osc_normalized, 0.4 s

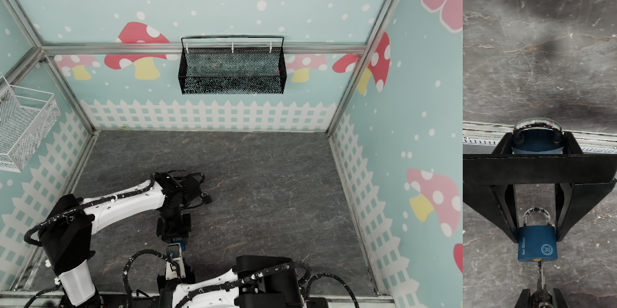R 111 47 84, 80 11 -59, 14 -99 0, 18. L 179 61 78, -30 -5 -95, 17 -99 0, 37. Camera -104 -107 893, 62 0 -78, 1 -100 1

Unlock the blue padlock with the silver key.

[0.014, 0.003, -0.010, 0.000, 0.000, 0.000, 0.74, 0.000, 0.000, 0.000, 0.000, 0.000, 0.000, 0.32]
